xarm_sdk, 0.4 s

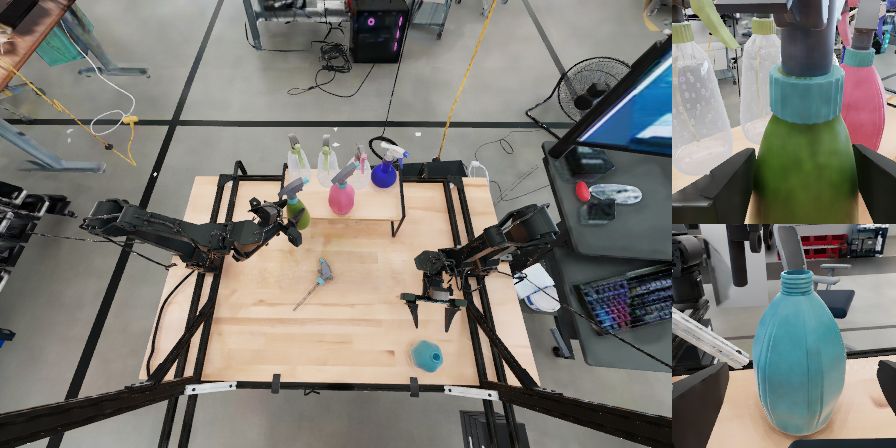R -200 -265 105, -98 10 -16, 11 99 -2, 79. L 104 134 264, 77 -62 -17, -62 -78 4, 48. Camera -253 8 928, 42 1 -91, 1 -100 0
right.set_servo_cartesian([-199.6, -264.5, 105.2, -173.7, -80.9, 167.6])
right.set_gripper_position(837)
left.set_servo_cartesian([104.2, 133.7, 263.6, 168.5, -79.7, -27.3])
left.set_gripper_position(515)

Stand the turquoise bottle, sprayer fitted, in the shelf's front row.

right.set_servo_cartesian([-202.0, -266.8, 105.5, -175.5, -81.2, 170.4])
right.set_gripper_position(850)
left.set_servo_cartesian([119.8, 135.4, 262.9, 187.7, -80.3, -37.9])
left.set_gripper_position(48)
